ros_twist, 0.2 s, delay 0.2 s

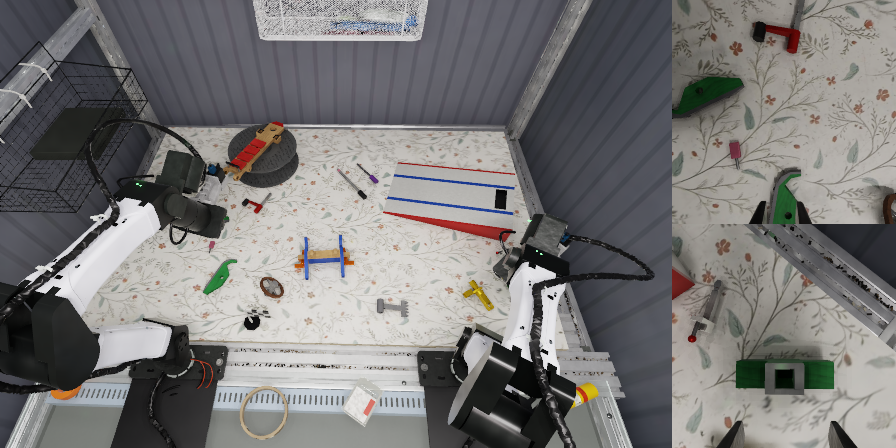R 172 -433 83, 32 -38 -87, -77 -64 -1, 48. L 270 244 134, 41 -11 -90, -26 -97 0, 17. Camera -189 -47 818, 56 3 -83, 3 -100 -1

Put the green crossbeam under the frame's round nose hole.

right_twist: {linear: {x: -0.002, y: 0.001, z: 0.002}, angular: {x: -0.01, y: -0.01, z: 0.00}}
right_gripper: {position: 0.048}
left_twist: {linear: {x: 0.000, y: 0.000, z: 0.000}, angular: {x: 0.00, y: 0.00, z: 0.00}}
left_gripper: {position: 0.017}
